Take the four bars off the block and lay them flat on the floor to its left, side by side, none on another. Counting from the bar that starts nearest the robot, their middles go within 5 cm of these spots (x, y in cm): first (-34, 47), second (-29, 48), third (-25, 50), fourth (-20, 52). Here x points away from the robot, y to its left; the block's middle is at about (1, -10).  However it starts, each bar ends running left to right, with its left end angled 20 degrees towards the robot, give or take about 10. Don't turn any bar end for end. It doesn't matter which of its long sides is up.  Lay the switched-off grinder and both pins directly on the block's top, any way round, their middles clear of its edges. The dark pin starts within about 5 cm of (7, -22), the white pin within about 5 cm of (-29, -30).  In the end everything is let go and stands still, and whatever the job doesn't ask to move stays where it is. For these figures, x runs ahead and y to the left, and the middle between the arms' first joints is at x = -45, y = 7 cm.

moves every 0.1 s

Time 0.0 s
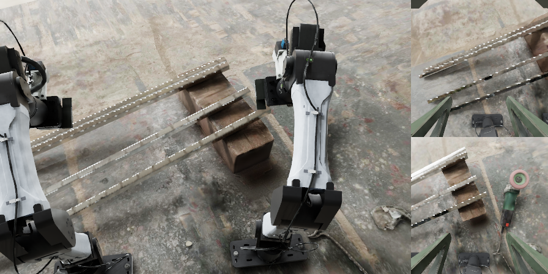C554 R545660396493587548599501512092 L410661380496588547600500510092

L502503499499502500464
L505506498497505500464
L512514496494511500483
L519522495491517500500
L528531493487525500500
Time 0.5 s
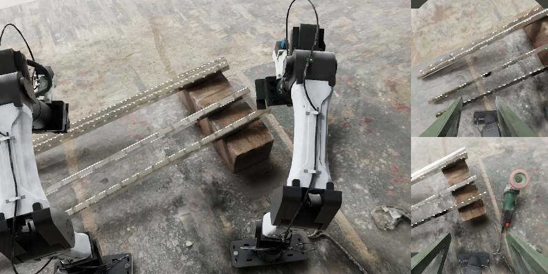C554 R545660396493587548599501512092 L413666378499591541600501500057

L533535492485530501500
L536539491483534502500
L536539491483535504500
L535539490484536506500
L533539489484535508500
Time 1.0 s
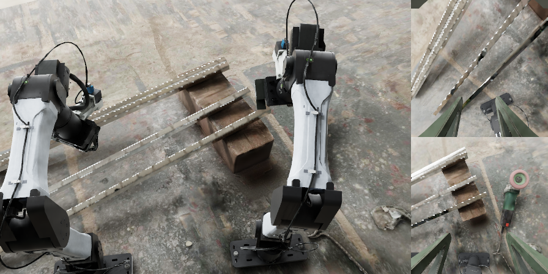C554 R545660396493587548599501512092 L428681374508598517590500457057

L531540488485535510500
L529540489486534512500
L527542490488534513500
L526544491489533514500
L521545492490528513500
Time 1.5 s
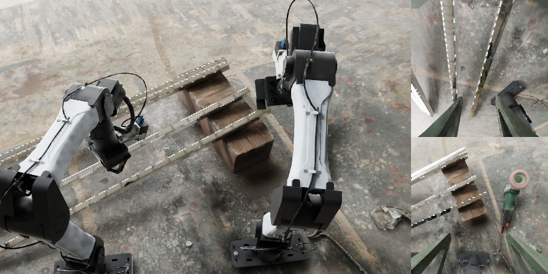C554 R545660396493587548599501512092 L442698370497600497561500421057

L516546493492522512500
L507537495494514508500
L501527496496507505500
L498514498498503503500
L499507498499502502500
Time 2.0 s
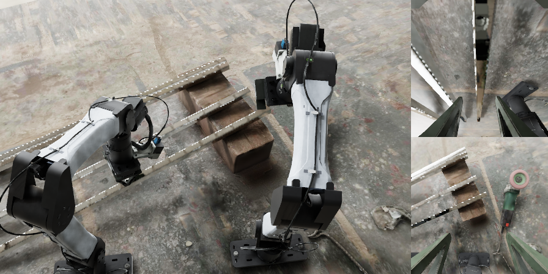C554 R545660396493587548599501512092 L445710369489599492550499413057

L500504499
L500504499
L501504498
L501504498
L501504498
L501503499
L501503499
L500503499
L500503499
L500503499
L501503499
L501503499
L501502499
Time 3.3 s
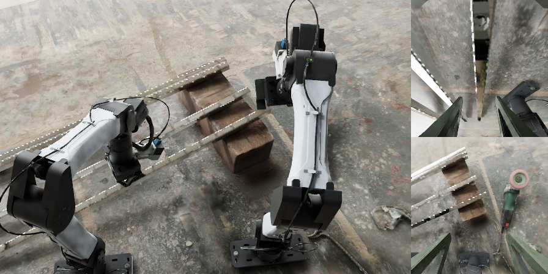C554 R545660396493587548599501512092 L445710368488599492549499413057

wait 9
L500506500
L501512500
L502519500
L503523499499501500500
L502521499
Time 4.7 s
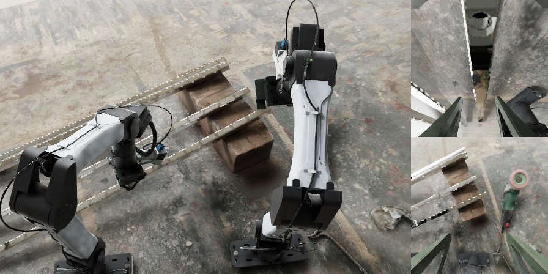C554 R545660396493587548599501512092 L446718369488599493548499412057

L502518498
L501510499
L501504499
hold
hold
hold
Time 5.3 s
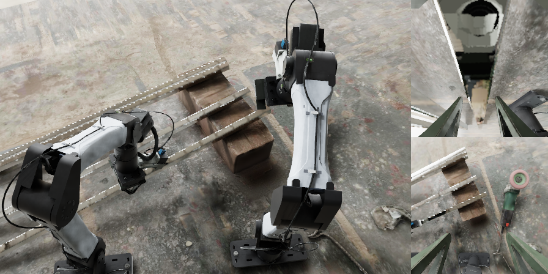C554 R545660396493587548599501512092 L446721368487599492547499412057

L501499501500499500460
L500499501500499500460
L500499501500499500465
L500499501500499500479
L500499501500499500479
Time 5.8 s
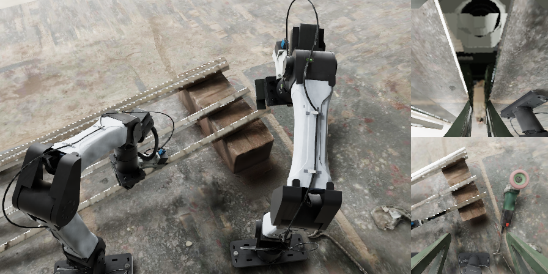C554 R545660396493587548599501512092 L446721368487599492547499412022

L500499501500500500479
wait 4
L500492501
L500485501
L496467501500499501490
L492451502
L472456501504500501490
L454467500507500500490
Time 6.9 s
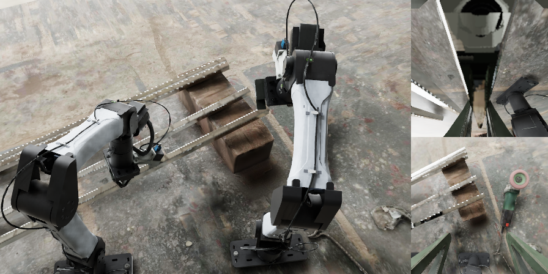C554 R545660396493587548599501512092 L441712366485598485548494413022

L437479493506501501490
L430488486505503503490
L429496479502506504490
L430498478501508505490
L434500472501509505490
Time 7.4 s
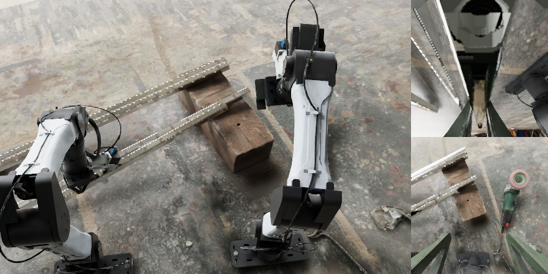C554 R545660396493587548599501512092 L413712359485598485554496416022

L437501466501510505490
L443504457500510505490
L447505451500510505490
L454510452499510505490
L460513455499511505490
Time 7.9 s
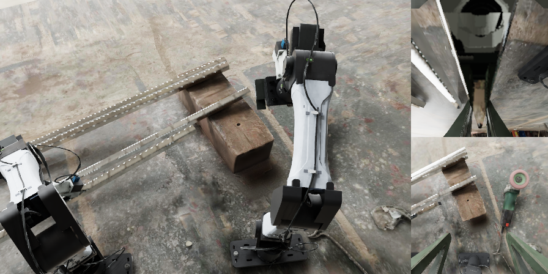C554 R545660396493587548599501512092 L391718342482598487554498416022

L473518467498511504490
L483521478498510503490
L491522490499508502490
L495522495499505502490
L498519497499503501490
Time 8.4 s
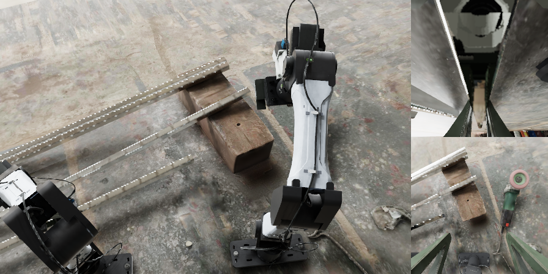C554 R545660396493587548599501512092 L386729335480597487546498411022

L498515497
L497511498
L498509498
L499509498
L500508499
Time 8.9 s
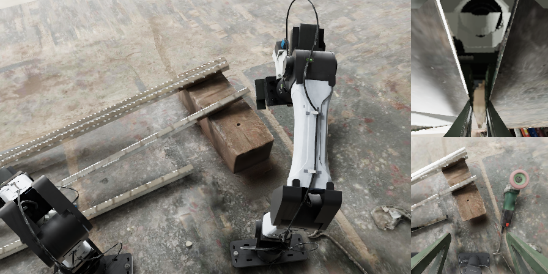C554 R545660396493587548599501512092 L385735334477596485546497411022

L501505500
L502502501
L502501502503499499490
L502501502503499499490
L502500502503499499490
L502500502503499499490
L502500502503499499490
L502500502503499499490
L502500502503499499490
L502500502503499499490
L502500502503499499490
L502500502503500499490
